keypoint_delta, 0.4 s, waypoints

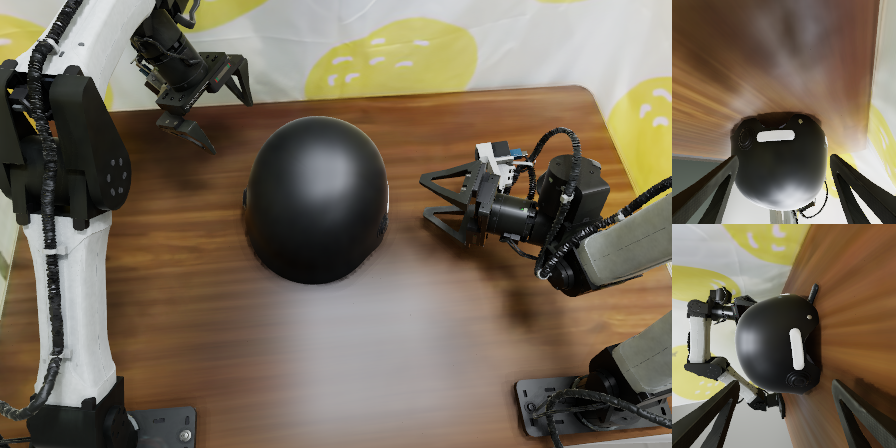R 159 596 333, -89 24 38, 25 97 -2, 94. L -141 574 441, 44 88 -18, 49 -7 87, 94. Camera 674, 3 90 43, 100 -4 0

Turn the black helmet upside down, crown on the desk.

R491503508500498502496498498 L505515492500502496500498496
